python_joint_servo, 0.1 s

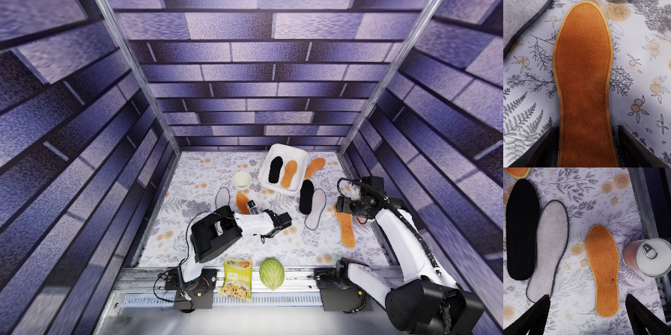R joints -13 65 52 -55 2 1, 243 -373 141, 37 -14 -92, -28 -96 3, 83. L joints -64 117 71 -48 -36 -95, 242 44 14, 53 31 -79, 50 -87 0, 71. Camera -56 59 798, 64 0 -77, -1 -100 0
right.servo_j([-0.232, 1.127, 0.907, -0.954, 0.042, 0.026])
right.gripper.move(0.083)
left.servo_j([-1.112, 2.042, 1.241, -0.844, -0.627, -1.666])
left.gripper.move(0.071)

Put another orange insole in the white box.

right.servo_j([-0.560, 1.053, 0.752, -0.953, -0.133, -0.389])
right.gripper.move(0.084)
left.servo_j([-1.113, 2.058, 1.243, -0.835, -0.588, -1.674])
left.gripper.move(0.065)
